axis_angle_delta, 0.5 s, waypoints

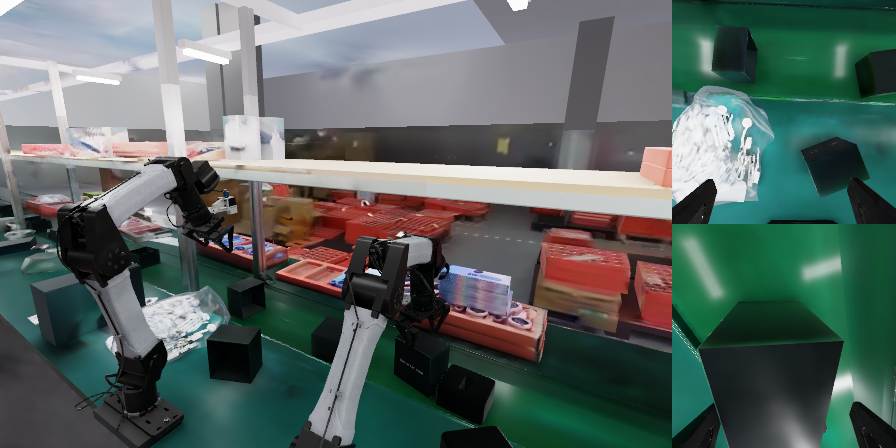R 462 -245 109, 10 -5 -99, 93 -34 11, 94. L 272 281 314, 46 2 -89, 1 -100 -2, 95. Camera -316 -467 593, 83 51 -24, 53 -85 0

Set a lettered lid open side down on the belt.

right position: -0.5 0.1 -2.5; rotation: 0.33 0.52 -0.79 0.5; gripper: 9.5
left position: 0.0 0.0 0.0
